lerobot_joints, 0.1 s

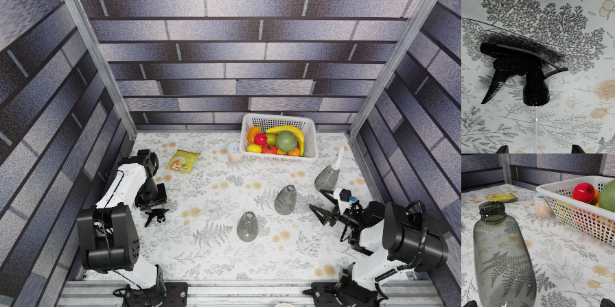R joints -24 94 10 68 -74 -13, 286 -262 119, 66 75 -9, 75 -66 -3, 84. L joints 6 91 68 -70 0 -14, 262 334 108, -4 -1 -100, 34 -94 -1, 46. Camera -121 66 884, 63 0 -77, 0 -100 0
{"right_j1.pos": -24.3, "right_j2.pos": 93.7, "right_j3.pos": 10.1, "right_j4.pos": 68.0, "right_j5.pos": -73.7, "right_j6.pos": -12.9, "right_grip.pos": 87, "left_j1.pos": 5.8, "left_j2.pos": 90.8, "left_j3.pos": 68.0, "left_j4.pos": -69.6, "left_j5.pos": 0.4, "left_j6.pos": -13.6, "left_grip.pos": 47}

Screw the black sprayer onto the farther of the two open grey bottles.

{"right_j1.pos": -20.3, "right_j2.pos": 87.7, "right_j3.pos": 9.7, "right_j4.pos": 59.1, "right_j5.pos": -72.4, "right_j6.pos": -16.9, "right_grip.pos": 88, "left_j1.pos": 5.8, "left_j2.pos": 90.8, "left_j3.pos": 68.0, "left_j4.pos": -69.6, "left_j5.pos": 0.4, "left_j6.pos": -13.6, "left_grip.pos": 48}
